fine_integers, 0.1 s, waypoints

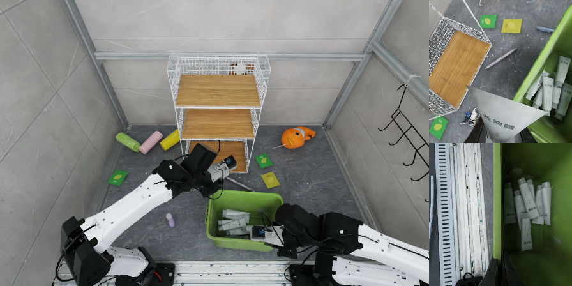R 70 -105 160, 11 50 -86, 99 -8 8, 3. L 255 56 230, 42 -44 -79, -87 -46 -20, 27. Camera -129 59 883, 65 1 -76, 1 -100 0
7037,-10457,16030,-20119,-19035,-6298,292,25468,5567,23012,23828,-15426,9359,2699

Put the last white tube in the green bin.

7042,-10463,16056,-20040,-19042,-6264,0,21786,2713,21798,22970,-16968,7326,0
